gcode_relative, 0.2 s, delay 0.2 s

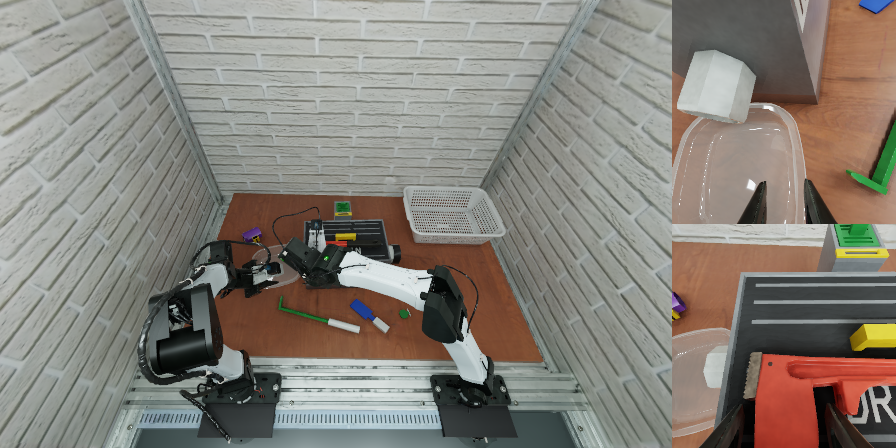R 328 115 183, 77 3 -64, 4 -100 0, 57. L 294 263 87, 39 -64 -67, -92 -24 -31, 26. Camera -140 71 865, 65 -1 -76, 0 -100 2

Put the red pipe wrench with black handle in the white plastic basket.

T1 G91 G1 X-1.0 Y-0.1 Z-1.8 A0.0 B0.2 C0.4 S25.6
T2 G91 G1 X0.0 Y0.0 Z0.0 A0.0 B0.0 C0.0 S26.6
